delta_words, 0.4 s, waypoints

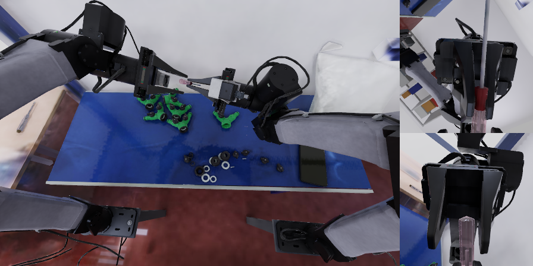R -29 295 271, -97 -16 18, 24 -64 73, 10. L -56 280 258, 96 22 -16, 26 -59 76, 34. Camera 548, -3 90 43, 100 4 0

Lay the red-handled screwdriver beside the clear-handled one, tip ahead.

R right 0 close 6 L left 1 up 7 away 1 tipaway 4 ccw 1 tipleft 1 close 15
